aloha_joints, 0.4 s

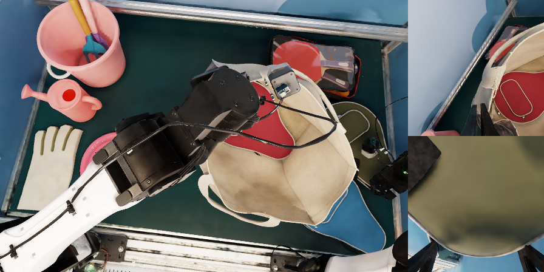R joints -32 112 81 -65 12 -73, 270 -512 57, -19 -14 -97, 66 -75 -2, 97. L joints -50 105 124 -51 -21 28, 367 -38 387, 79 -37 -49, -61 -55 -57, 6. Camera 150 7 803, 25 2 -97, 11 -99 1
[-0.870, 1.835, 2.168, -0.882, -0.371, 0.485, 0.07, -0.550, 1.948, 1.420, -1.136, 0.210, -1.267, 1.00]

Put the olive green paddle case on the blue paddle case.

[-0.872, 1.834, 2.165, -0.883, -0.363, 0.483, 0.00, -0.550, 1.983, 1.413, -1.095, 0.209, -1.265, 1.00]
